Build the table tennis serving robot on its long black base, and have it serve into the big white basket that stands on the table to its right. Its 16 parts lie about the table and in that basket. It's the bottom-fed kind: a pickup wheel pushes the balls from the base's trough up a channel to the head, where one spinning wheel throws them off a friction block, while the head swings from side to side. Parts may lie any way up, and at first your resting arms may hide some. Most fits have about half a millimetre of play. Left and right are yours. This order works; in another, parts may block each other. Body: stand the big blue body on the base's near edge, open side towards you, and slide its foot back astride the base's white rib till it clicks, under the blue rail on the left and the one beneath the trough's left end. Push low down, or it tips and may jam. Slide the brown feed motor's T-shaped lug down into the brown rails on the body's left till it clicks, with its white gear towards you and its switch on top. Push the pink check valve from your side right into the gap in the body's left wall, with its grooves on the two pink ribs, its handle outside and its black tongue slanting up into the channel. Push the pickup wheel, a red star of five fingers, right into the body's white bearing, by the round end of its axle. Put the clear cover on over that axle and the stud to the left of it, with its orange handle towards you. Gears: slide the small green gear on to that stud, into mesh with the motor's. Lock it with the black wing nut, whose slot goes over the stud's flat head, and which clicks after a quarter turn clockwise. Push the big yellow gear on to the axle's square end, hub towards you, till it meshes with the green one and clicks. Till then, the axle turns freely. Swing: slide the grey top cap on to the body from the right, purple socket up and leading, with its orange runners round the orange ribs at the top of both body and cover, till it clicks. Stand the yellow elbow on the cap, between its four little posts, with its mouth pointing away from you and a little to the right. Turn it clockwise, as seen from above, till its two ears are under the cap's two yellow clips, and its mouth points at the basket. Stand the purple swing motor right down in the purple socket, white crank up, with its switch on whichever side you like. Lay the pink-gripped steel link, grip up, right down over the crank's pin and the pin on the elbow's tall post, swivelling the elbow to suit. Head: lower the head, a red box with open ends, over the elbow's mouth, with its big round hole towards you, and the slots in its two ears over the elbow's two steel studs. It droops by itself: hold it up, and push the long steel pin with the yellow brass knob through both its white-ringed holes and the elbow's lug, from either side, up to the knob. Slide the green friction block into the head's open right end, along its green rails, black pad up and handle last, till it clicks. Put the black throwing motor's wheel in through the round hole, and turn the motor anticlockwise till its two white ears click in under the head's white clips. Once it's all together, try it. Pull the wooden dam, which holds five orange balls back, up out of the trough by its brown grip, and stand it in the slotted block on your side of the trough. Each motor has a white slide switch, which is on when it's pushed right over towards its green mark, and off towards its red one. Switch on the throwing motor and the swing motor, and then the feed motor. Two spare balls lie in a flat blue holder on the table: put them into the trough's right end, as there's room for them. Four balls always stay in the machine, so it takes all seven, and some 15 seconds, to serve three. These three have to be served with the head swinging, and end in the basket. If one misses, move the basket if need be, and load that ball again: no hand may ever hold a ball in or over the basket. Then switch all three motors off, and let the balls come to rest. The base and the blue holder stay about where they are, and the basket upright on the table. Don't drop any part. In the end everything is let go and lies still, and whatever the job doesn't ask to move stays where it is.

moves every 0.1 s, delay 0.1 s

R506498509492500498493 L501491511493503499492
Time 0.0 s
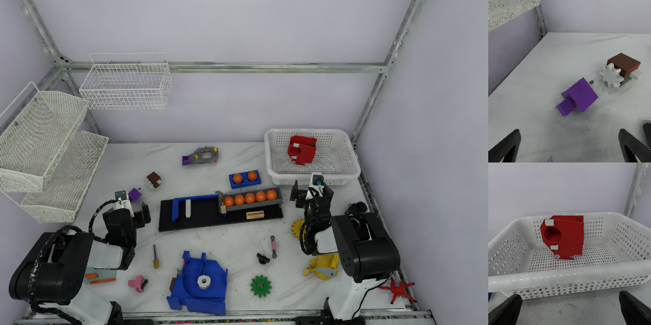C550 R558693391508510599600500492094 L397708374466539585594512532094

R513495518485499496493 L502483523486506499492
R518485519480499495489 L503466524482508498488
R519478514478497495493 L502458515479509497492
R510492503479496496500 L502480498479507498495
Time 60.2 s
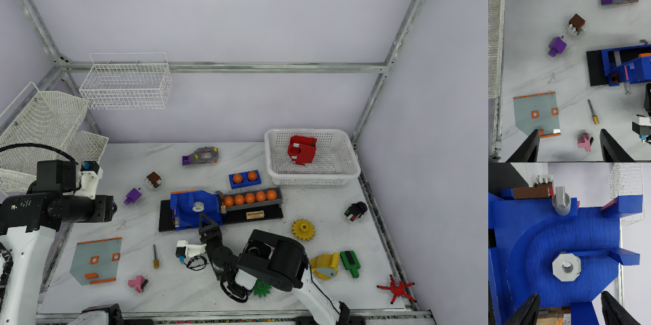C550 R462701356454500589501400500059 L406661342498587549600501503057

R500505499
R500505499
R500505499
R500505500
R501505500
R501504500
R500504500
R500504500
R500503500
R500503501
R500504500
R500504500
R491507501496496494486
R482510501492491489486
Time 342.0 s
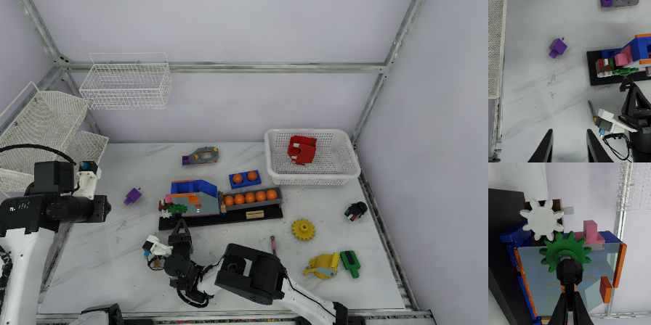C550 R446701355485501599501400502007 L405661342498586550600501503031

R498503500
R498503500
R499503500
R499503500
R499503500
R499503500
R499503500
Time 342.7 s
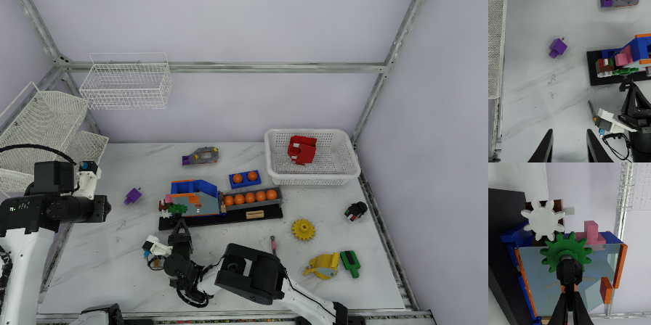C550 R446701355485502599501400502007 L405661342498586550600501503031

R499503500
R499503500
R499502500
hold
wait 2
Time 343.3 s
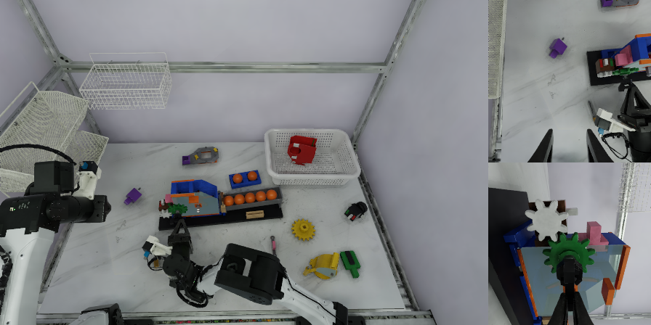C550 R445702355485502599499400502007 L405661342498586550600501503031

hold
R500500501
R500499502
R500500503
R500500505
R500500506500499499493
R500500506
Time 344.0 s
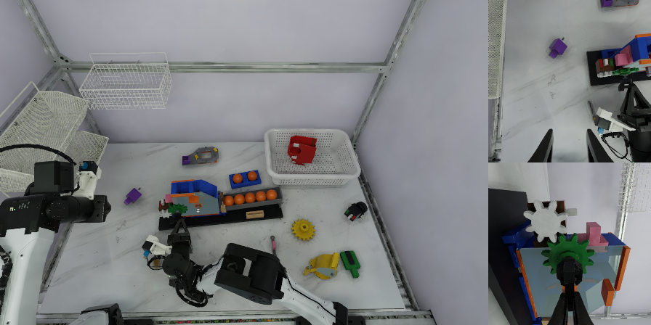C550 R445702356485502599500400502007 L405661342498586550600501503031

R500500504
R500500503
R500500502
R500499502
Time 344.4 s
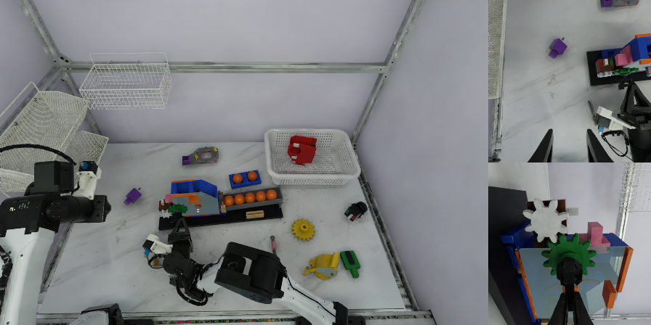C550 R445702356485502599499400502007 L405661342498586550600501503031

hold
hold
hold
hold
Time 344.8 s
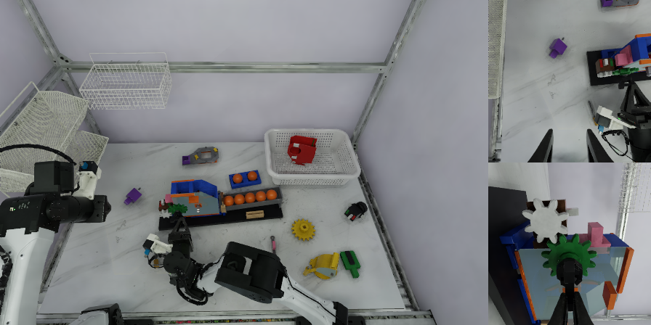C550 R445702356485502599499400502007 L405661342498586550600501503031

R500500503
R499500505
R499500507
R499500508500501501493
R499500506
